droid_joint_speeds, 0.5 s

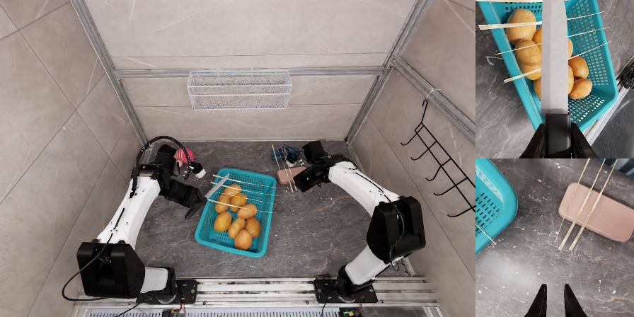R joints 15 94 74 -48 -4 -19, 362 -193 142, 33 17 -93, 55 -83 4, 18. L joints -3 78 68 -71 35 23, 250 193 205, 11 -59 -80, -52 -72 46, 24. Camera -133 54 883, 65 1 -76, 0 -100 -1

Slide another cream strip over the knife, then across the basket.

[-0.04, 0.14, -0.30, 0.61, 0.18, 0.46, 0.80, 0.00, 0.00, 0.00, 0.00, 0.00, 0.00, 1.00]
